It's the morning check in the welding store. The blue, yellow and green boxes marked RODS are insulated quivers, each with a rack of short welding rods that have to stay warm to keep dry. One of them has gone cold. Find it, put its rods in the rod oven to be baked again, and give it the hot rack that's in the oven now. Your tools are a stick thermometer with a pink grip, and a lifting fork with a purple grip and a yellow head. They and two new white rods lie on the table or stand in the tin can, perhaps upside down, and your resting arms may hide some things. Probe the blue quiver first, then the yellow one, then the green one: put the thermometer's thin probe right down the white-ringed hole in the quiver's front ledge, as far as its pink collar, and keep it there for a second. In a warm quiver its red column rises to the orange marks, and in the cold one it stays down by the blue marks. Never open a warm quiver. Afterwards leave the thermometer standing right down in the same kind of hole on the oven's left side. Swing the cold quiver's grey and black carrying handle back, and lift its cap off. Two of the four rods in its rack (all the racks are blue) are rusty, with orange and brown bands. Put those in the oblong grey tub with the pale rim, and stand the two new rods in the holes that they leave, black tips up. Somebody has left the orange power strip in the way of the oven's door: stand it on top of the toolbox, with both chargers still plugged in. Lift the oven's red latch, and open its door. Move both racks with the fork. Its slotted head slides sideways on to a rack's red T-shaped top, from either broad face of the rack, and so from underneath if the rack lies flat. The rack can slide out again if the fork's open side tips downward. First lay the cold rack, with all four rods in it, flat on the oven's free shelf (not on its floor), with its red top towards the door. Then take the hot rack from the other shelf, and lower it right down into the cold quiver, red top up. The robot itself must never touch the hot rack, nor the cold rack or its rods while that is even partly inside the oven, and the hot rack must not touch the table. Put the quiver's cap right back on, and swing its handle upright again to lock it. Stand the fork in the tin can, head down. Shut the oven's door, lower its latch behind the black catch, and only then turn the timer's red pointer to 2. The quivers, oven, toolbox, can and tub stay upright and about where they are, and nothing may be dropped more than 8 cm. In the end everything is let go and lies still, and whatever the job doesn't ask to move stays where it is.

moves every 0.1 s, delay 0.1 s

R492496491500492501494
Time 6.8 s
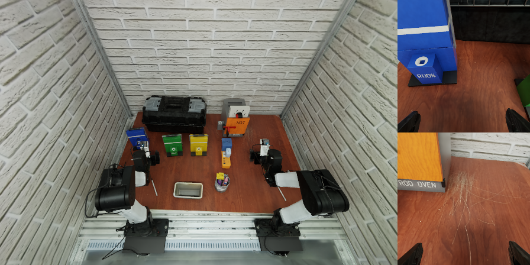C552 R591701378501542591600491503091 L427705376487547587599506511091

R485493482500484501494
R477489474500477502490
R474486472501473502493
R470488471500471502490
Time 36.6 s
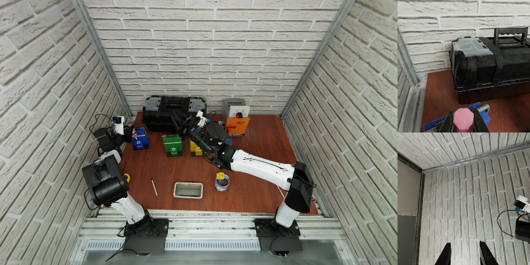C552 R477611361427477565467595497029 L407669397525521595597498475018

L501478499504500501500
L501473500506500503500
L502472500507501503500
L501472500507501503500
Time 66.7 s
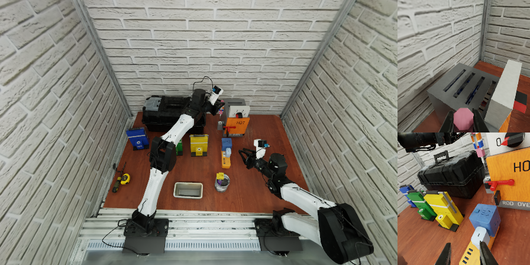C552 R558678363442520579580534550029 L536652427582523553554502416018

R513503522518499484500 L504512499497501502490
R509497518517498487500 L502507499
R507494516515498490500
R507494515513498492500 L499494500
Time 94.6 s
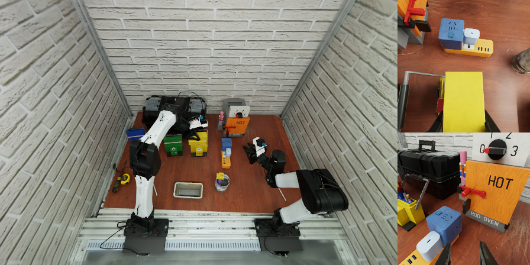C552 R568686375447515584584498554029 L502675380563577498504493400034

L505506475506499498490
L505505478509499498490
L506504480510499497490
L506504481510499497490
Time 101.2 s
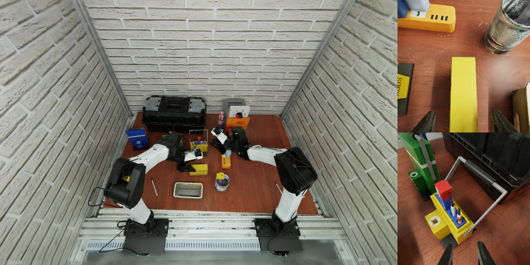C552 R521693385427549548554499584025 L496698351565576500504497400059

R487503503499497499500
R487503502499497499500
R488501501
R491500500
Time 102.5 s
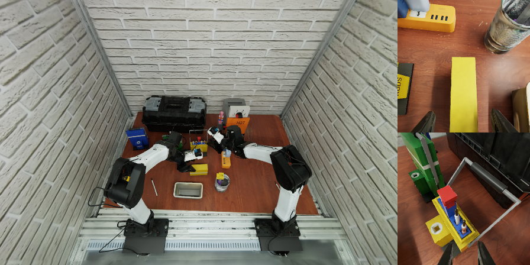C552 R517694386426550545552499586025 L496698351565576500504497400059

hold
R495502503
R490505505
R490505504
R494503502
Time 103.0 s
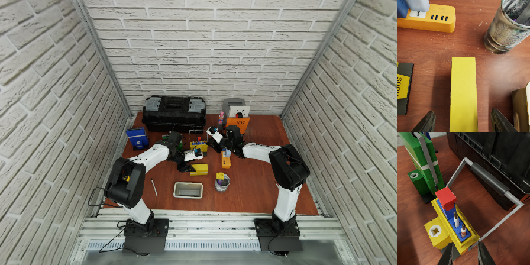C552 R515696387426551544551499586025 L496698351565576500504497400059

R498498502
R500496503
R500496503
R500496503
R500496503
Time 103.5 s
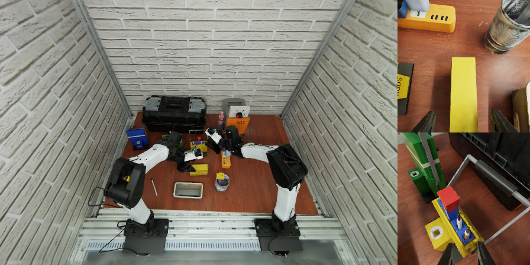C552 R514697387426551544551499586025 L496698351565576500504497400059

R500496503
R496499504
R492502506
R489506507
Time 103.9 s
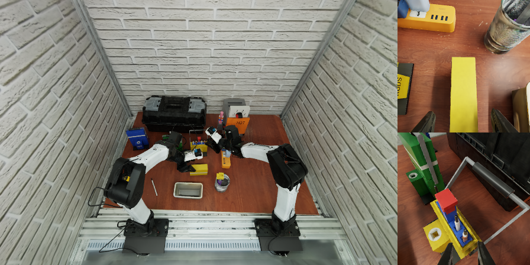C552 R514696388426550545552499586025 L496698351565576500504497400059

R487510507
R492509504
R496505502
R499502500500500500475
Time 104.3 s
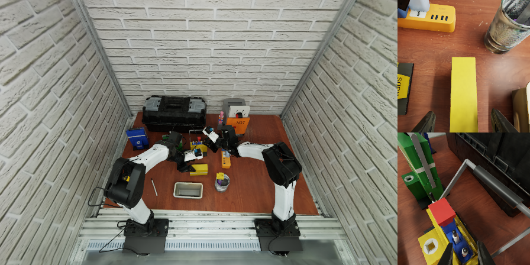C552 R511698390426550545551499586025 L496698351565576500504497400059

R499501500500500500475
R499501500500500500492
hold
hold
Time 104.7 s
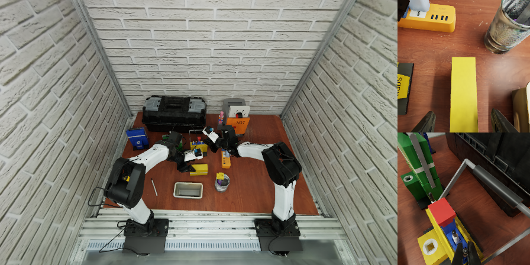C552 R510698390426550545552499586005 L496698351565576500504497400059

hold
R500498500
R500494500
R500491499
R501489499
R501490499
R501490498
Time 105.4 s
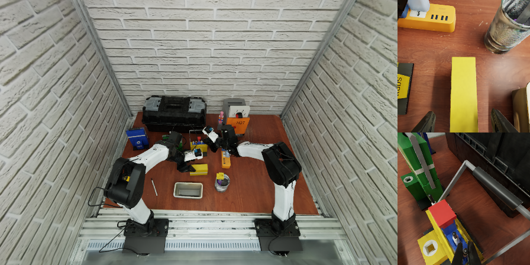C552 R510698390426551545552499586005 L496698351565576500504497400059

R501490498
R501490498
R501490498
R501490498
R501490499
R500490499
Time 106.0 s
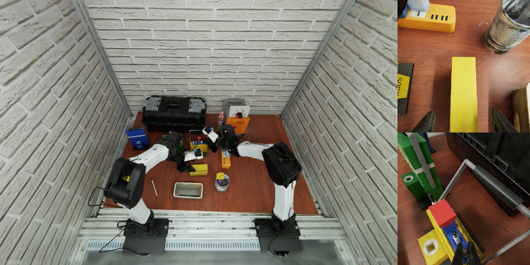C552 R510698390427551545552499586005 L496698351565576500504497400059

R500479500
R500471500
R500464500
R500462499
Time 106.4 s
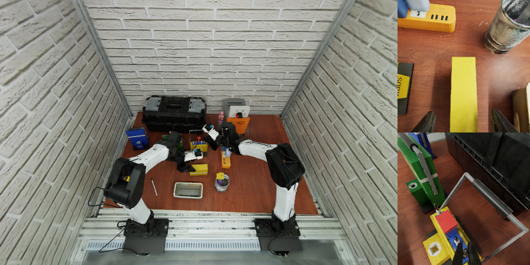C552 R510691390426550545552499586005 L496698351565576500504497400059

R501464498
R501466498
R501480498
R502494498
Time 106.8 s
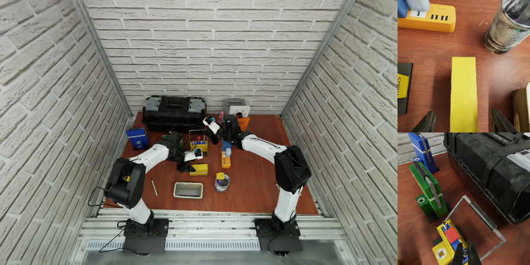C552 R510677391426548546552498586005 L496698351565576500504497400059

R502508497497500498496
R502512498497500497496
R501510499
R501509499
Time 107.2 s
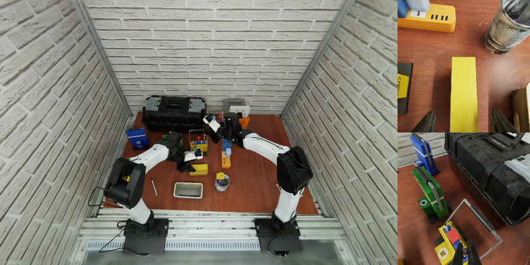C552 R510675390426549546552498586005 L496698351565576500504497400059

R500507500
R500507500
R500506500
R500506500
R500506500
R500506500
R500506500
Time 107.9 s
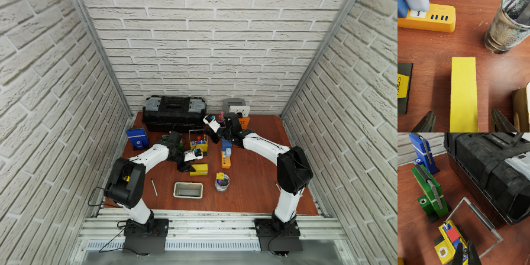C552 R510675390426550546552498586005 L496698351565576500504497400059

R500506500
R500506500
R500505500
R500504500
R500502500
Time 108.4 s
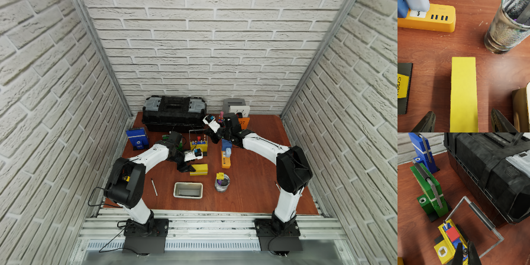C552 R510676390427550545552498586005 L496698351565576500504497400059

hold
hold
R501491485 L500486499
R503481471 L500471499
R505461458501499497496 L500456499
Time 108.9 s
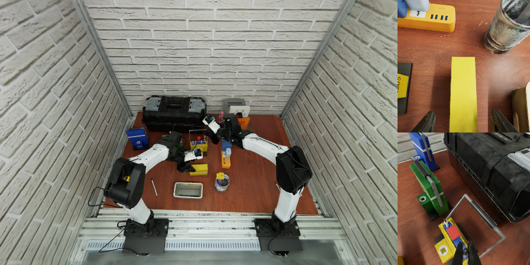C552 R510678389427552544551499586005 L496697351565576500504496400059

R508435454503499495496 L500447499
R509428459505500494496 L499463495
R510437463503500493496 L498483492496500502500
R511451466501501491496 L497499490494500502500
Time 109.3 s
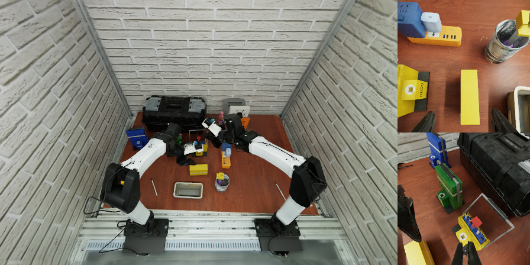C552 R510664375428555544549495587005 L497683353566575503504501400059

R511471475499501492496 L498501492495500502500
R511473472499501491496 L499499496
R510469469500501491496 L500499498
R508459463502500491496
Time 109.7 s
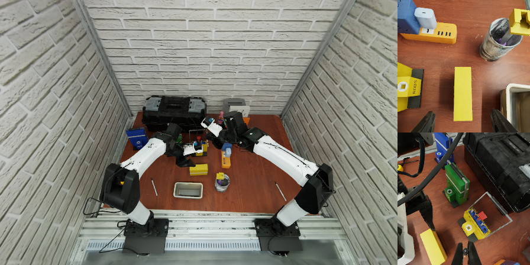C552 R511657367434562542548492588005 L496683351565576500504497400059

R508460470503500494496
R509464468503501492496
R508472465502501489496
R504474457501501487496
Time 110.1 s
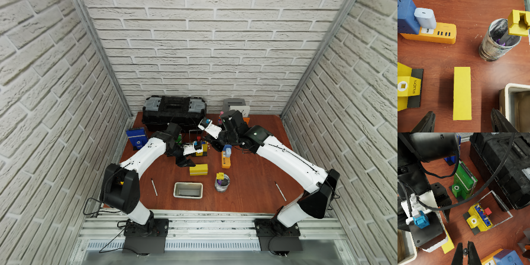C552 R510648358438567542544486588005 L496683351564577500504496400059

R506478467501501490496
R506490470500503489496
R503502470500503487496
R497506465500503485496
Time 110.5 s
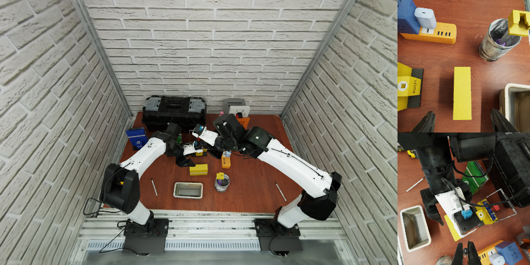C552 R507644346444572540539480590005 L496683351564577500505496400059

R496503473500502489496
R497510481500504489496
R496516485501505489496
R491521483501505489496
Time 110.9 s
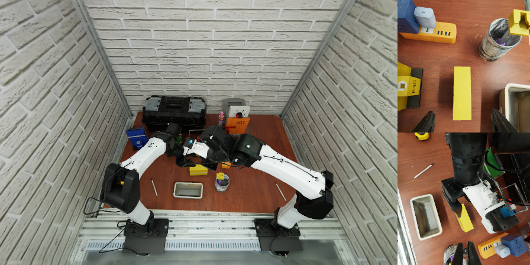C552 R503649335455580539533474591005 L496683351564577500505496400059

R491515485501503492496
R492516489502504493496
R492517493502504494496
R487524491502504493496
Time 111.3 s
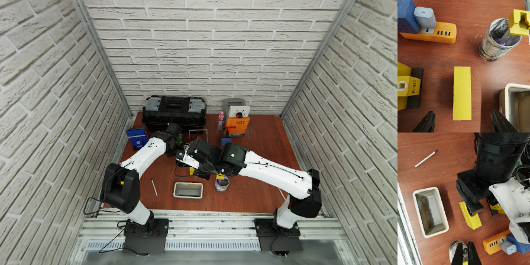C552 R498657329462584539529471591005 L496683351564577500505496400059

R489521492501503494496
R489524494501503495496
R488525496502503496496
R486528496502503495496
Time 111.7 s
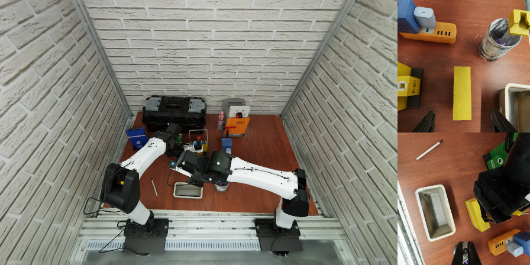C552 R494665325469587539526469591005 L496683351564577500505496400059

R487525496502502496496
R489522498502503497496
R491515500502503498496
R491513501502503499496
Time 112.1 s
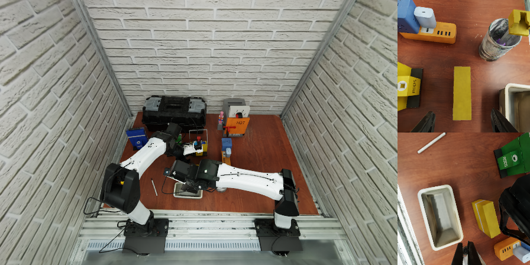C552 R489676323474588539523467591005 L496683351564577500505496400059

R492512500501503499496
R493508501501503500496
R495505501502502500496
R496503501
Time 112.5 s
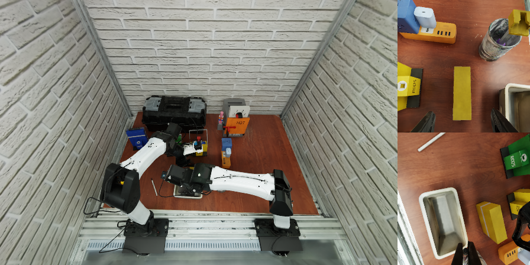C552 R487680322476589539523466591005 L496683351564577500505496400059

R496503501502502500496
R497505501
R497507501501503499496
R498504502501503499496
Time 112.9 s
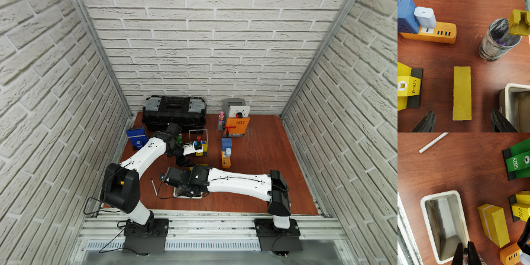C552 R485682321477589539522465591005 L496683351564577500505496400059

R500501502
R500497503
R500494503
R500493503
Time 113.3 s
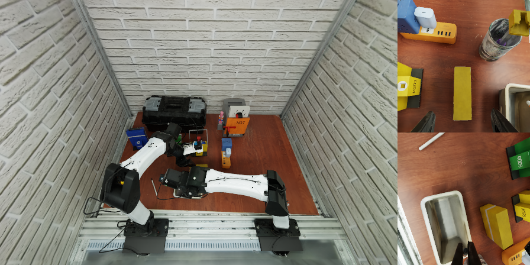C552 R485685321478589539522465591005 L496683351564577500505496400059

R500493503
R500494502
R501495501
R502498500
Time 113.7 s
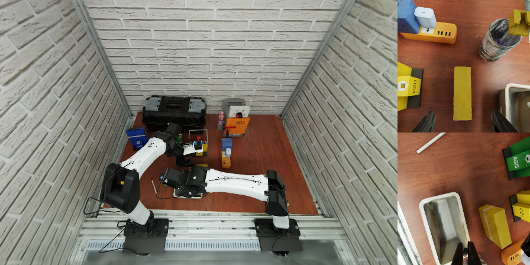C552 R484684322478589541524465590005 L496683351564577500505496400059

R502499500
hold
hold
hold
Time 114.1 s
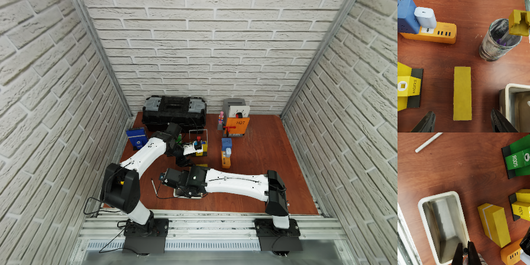C552 R485683322478589541524464590005 L496683351564577500505496400059

hold
R500504500
R500510499
R500510499
R500509499
R500506500
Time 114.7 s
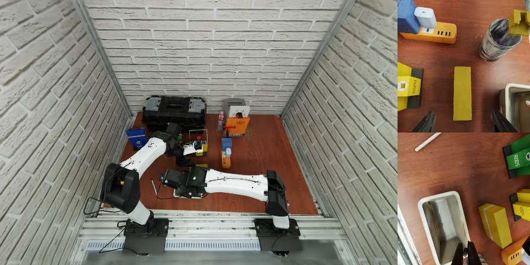C552 R485685322479589541524464590005 L496683351564577500505496400059

R499505500
R500505500
R500505500
R501519500
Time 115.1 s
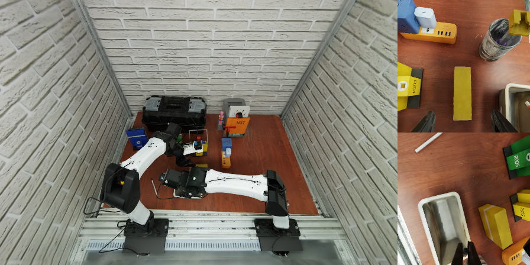C552 R485685322478589541524464590005 L496683351564577500505496400059

R500531500
R500540500
R496537501
R492525502501499504496
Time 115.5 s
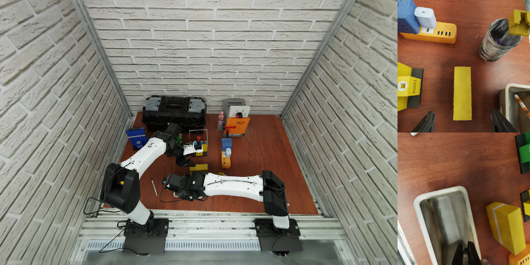C552 R487695321481589540523464590005 L496683351564577500505496400059

R491522502501499504496
R492521502
R494516502
R496511501
